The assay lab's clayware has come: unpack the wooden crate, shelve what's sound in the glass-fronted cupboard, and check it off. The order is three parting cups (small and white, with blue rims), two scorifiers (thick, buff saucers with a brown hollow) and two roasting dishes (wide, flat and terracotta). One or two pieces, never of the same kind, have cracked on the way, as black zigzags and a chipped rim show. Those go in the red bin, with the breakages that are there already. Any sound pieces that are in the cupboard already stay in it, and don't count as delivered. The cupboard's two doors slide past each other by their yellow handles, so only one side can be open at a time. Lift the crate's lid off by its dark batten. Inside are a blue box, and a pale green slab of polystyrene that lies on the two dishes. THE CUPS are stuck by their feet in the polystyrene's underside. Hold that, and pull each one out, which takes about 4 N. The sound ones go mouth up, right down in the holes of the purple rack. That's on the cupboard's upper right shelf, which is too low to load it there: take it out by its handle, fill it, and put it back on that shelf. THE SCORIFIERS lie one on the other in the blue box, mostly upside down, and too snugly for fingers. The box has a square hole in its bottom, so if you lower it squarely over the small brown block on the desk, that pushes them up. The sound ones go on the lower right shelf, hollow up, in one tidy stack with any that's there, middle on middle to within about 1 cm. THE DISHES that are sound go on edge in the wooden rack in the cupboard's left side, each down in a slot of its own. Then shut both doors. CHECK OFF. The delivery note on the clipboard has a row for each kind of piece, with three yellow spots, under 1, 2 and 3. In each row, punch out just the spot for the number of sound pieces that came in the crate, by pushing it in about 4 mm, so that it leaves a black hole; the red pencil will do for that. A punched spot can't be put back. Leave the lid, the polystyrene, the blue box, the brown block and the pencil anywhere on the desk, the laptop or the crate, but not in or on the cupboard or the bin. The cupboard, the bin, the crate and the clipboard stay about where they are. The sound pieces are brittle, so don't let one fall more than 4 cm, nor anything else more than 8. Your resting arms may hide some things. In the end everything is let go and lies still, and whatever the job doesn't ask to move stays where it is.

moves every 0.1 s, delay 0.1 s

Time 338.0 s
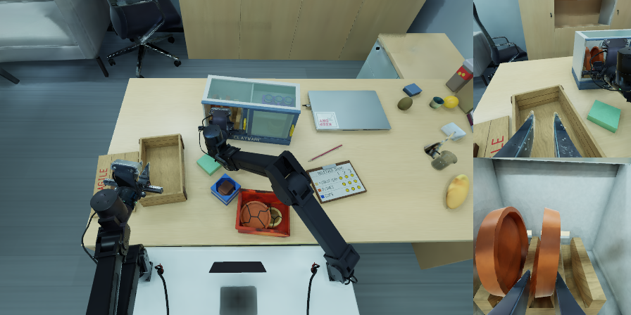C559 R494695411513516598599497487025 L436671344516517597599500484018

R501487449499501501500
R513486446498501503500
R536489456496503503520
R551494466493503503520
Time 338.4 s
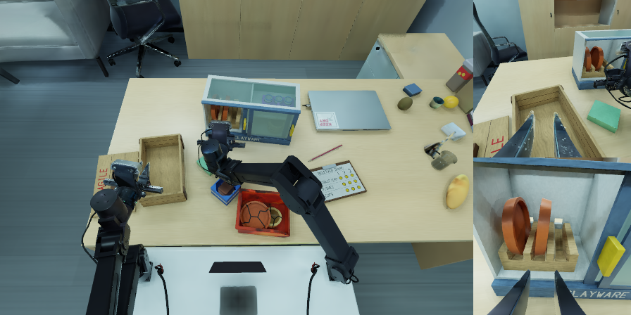C559 R497691392511520597599497489032 L436671344516517597599500484018

R546498479493502503512
R534500488494501502500
R517502498497500501500
R506502504
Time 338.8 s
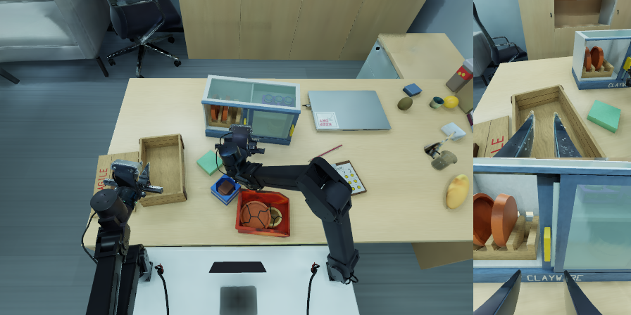C559 R512690388514526595599498486044 L436671344516517597599500484018

R504501514
R504500521
R501501521
R499501519
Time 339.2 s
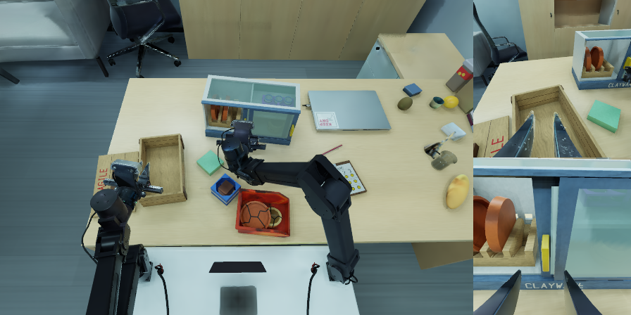C559 R512690394513526596599500486044 L436671344516517597599500484018

R488501513499500499478
R477502508499499499478
R464502506498500499487
R454502507
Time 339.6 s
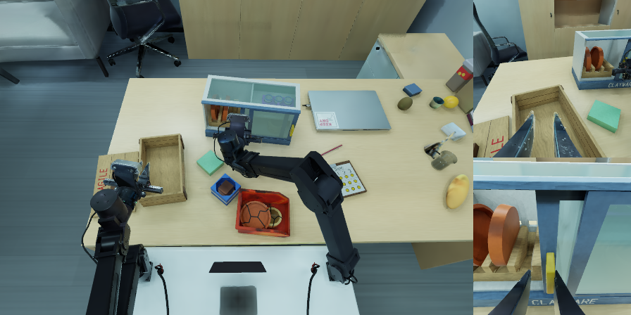C559 R505690400514526595599499485023 L436671344516517597599500484018

R447502507
R445502507
R450502506
R454503505
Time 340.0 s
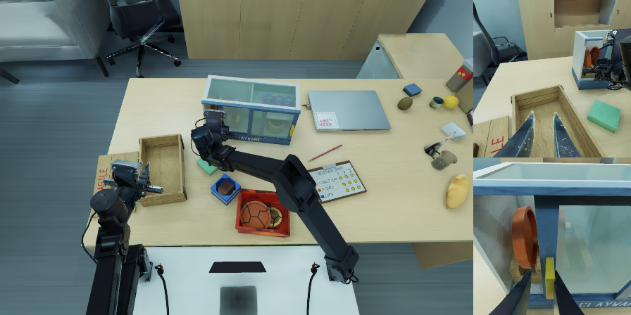C559 R484689403513526596599500486023 L436671344516517597599500484018

R467503503
R476504501
R486503500
R492503498
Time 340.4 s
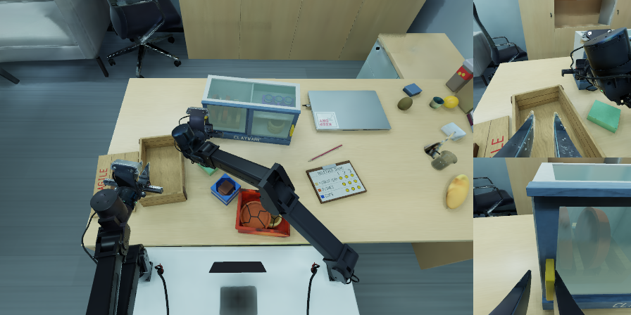C559 R475689405516526595599498484023 L436671344516517597599500484018

R493503498
R493503497499497500500
R493503495499497501500
R493502493499497501500
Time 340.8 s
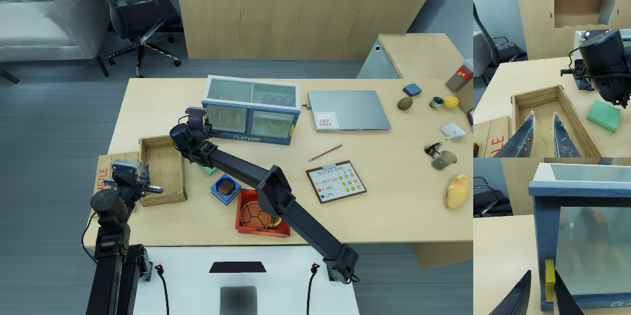C559 R475690405517526595598498483023 L436671344516517597599500484019

R493500486499497501500
R494496480500497501500
R493494475
R494492474
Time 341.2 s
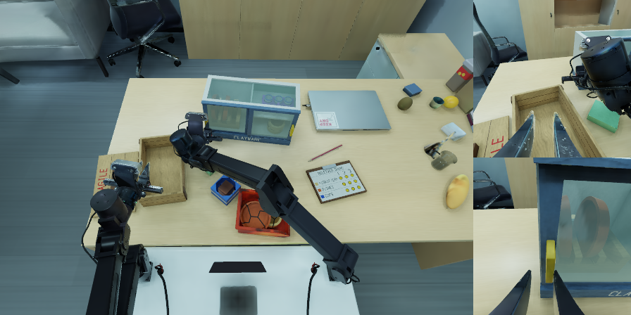C559 R474693399514528595599496486023 L436671344516517597599500484019

R496492479
R500492484
R503493493
R503493497
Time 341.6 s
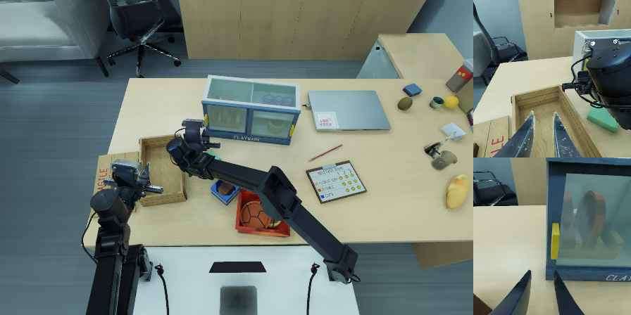C559 R472692393512528595599497488023 L436671344516517597599500484019

R503493498
R503493498
R503493498
R503494498
R502495499
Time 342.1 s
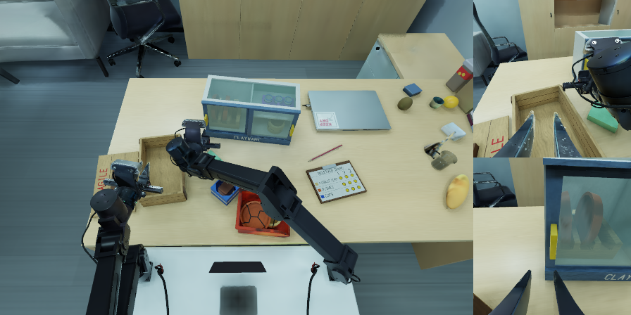C559 R473691393513527595599498487023 L436671344516517597599500484019

R501498499
hold
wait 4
R509502498498496498506
R518502496497492496506
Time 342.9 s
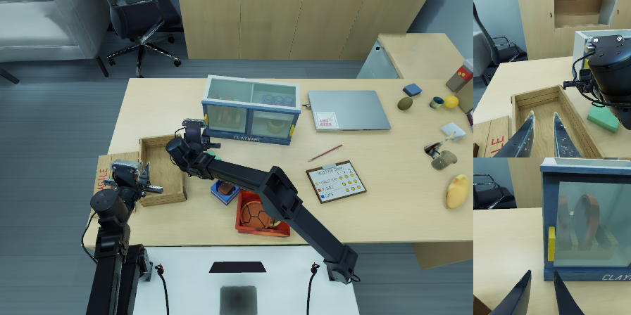C559 R475691391513528595599496487025 L436671344516517597599500484019

R535502495494482493500
R549502493491474490500
R562502493489468487500
R563503490488464485500
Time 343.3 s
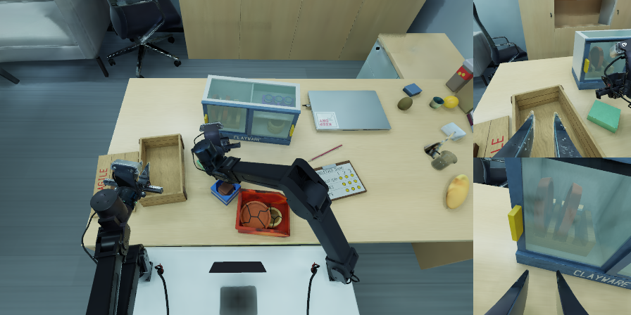C559 R495693388493539592597483515028 L436671344516517597599500484019

R563507487488462484500
R562509485488461483500
R563511483487460483500
R565512481486460482500
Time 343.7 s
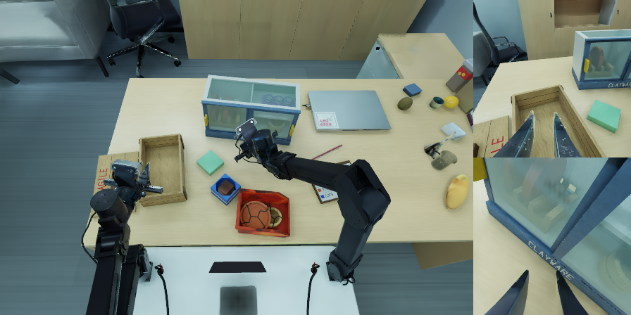C559 R523694385467557575577471557028 L436671344516517597599500484019

R566515478485459481500
R566517476485459481500
R566515476484458482500
R567515477484458483500
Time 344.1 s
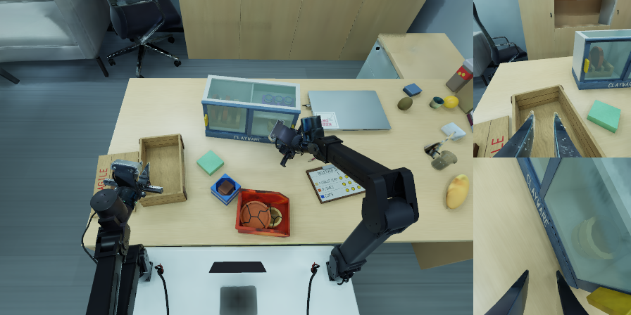C559 R552697381457578546537469588028 L436671344516517597599500484019

R567518481482457483500
R567518486481456483500
R563515493482457484500
R561515496482459484500
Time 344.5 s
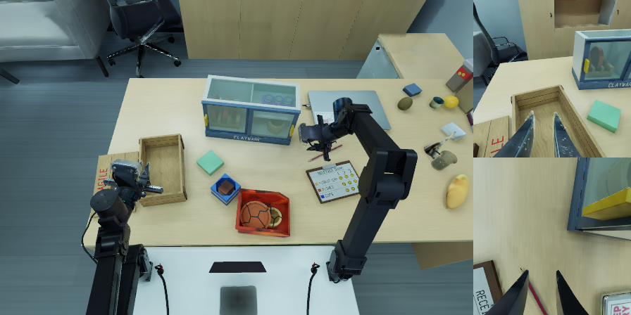C559 R580701382466593509485485598028 L436671344516517597599500484019

R543511496486469489500
R528509493488478494500
R510505492492488499500
R501505493495495501500
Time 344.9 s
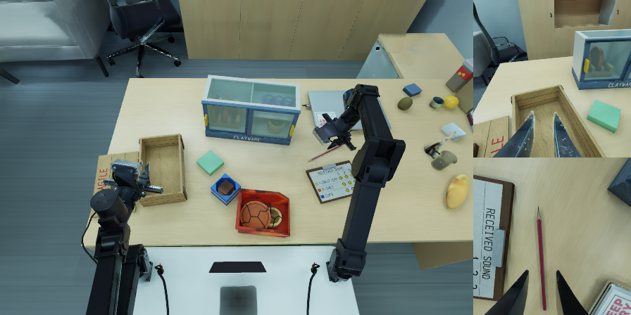C559 R593704383479597490455500589028 L436671344516517597599500484019

R497503494497499502500
R498503496498500503500
R498503497498500503500
R497502497498499503500
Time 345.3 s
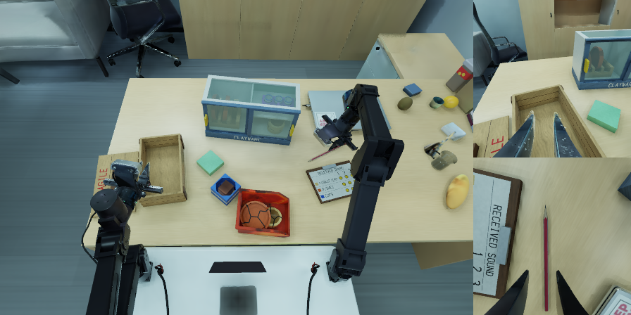C559 R593704382479597489454501589028 L436671344516517597599500484019

R496502498498500502500
R497502498
hold
hold
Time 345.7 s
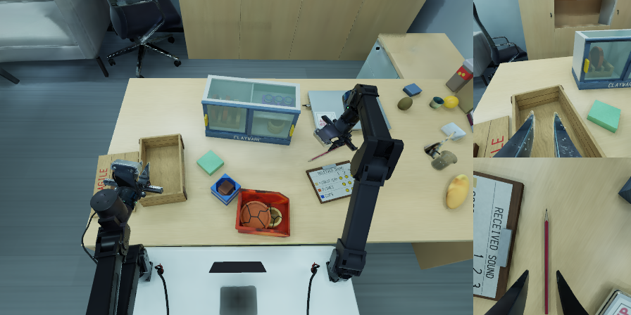C559 R592704382478597487454501589028 L436671344516517597599500484019

hold
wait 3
R498503499499500502500
R496506498498500505500
R491514497496500509500
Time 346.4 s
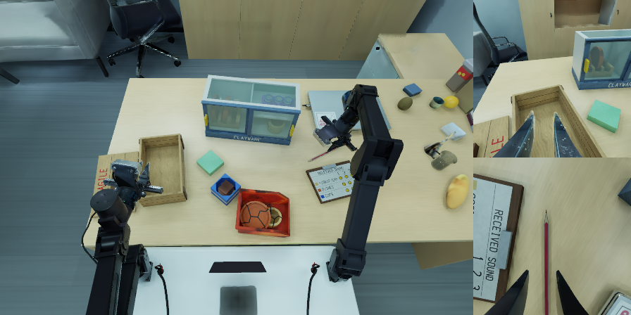C559 R591706381475596486454501589028 L436671344516517597599500484019

R488519496495500511500
R490522497496500510500
R492523498497500508500
R496520500499499504500
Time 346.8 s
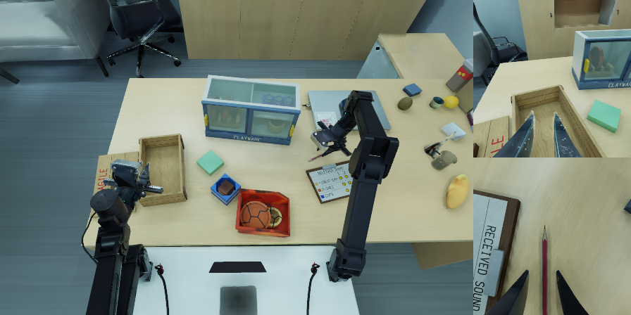C559 R588713380464591479455502589028 L436671344516517597599500484019

R498517501
R500510502
R500506502
R500503502502500500472
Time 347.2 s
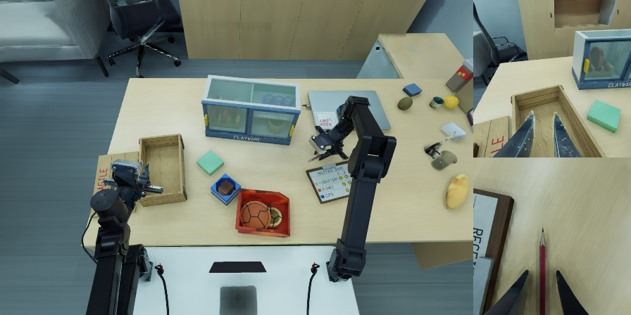C559 R587718379463590479455502589028 L436671344516517597599500484019

R501503502501500500472
R504503500500499498485
R504503499
R504503499
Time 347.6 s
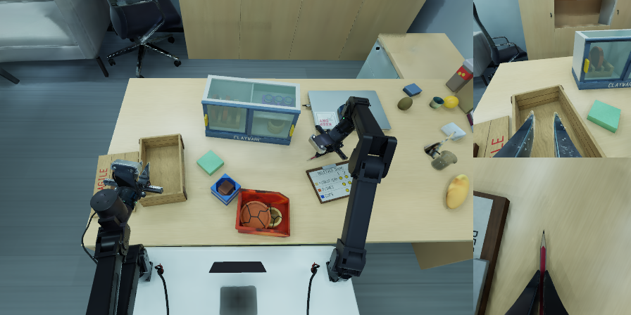C559 R587718380460590480455500590005 L436671344516517597599500484019

R503502499
R503502499
R503502499
R503502499
R503502499
R503499499
R503495499
R505486497501500495497
R504478496502501494497
R510472491507503486497
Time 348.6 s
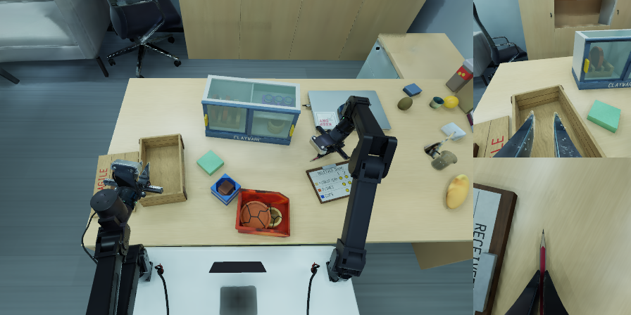C559 R590716379468593479454504589005 L436671344516517597599500484019

R514469485510505479497
R522471481514506468497
R528475480517507462497
R532476479518507458497
